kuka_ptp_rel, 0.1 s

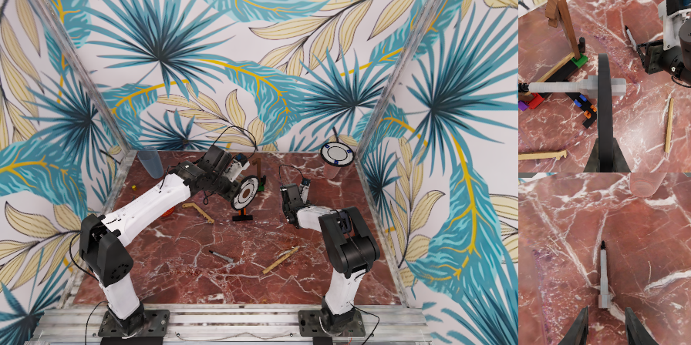R joints 19 105 51 3 30 32, 426 -247 50, 68 -29 -68, -40 -92 -1, 36. L joints -37 105 98 -48 9 0, 367 -3 220, 36 -46 -81, -66 -74 13, 9. Camera -110 -60 911, 63 -2 -78, 0 -100 2

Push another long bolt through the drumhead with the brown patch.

R: PTP_REL {A1 -0.06, A2 0.65, A3 0.04, A4 0.48, A5 0.02, A6 0.04}
R: GRIP(37.3)
L: GRIP(0.0)
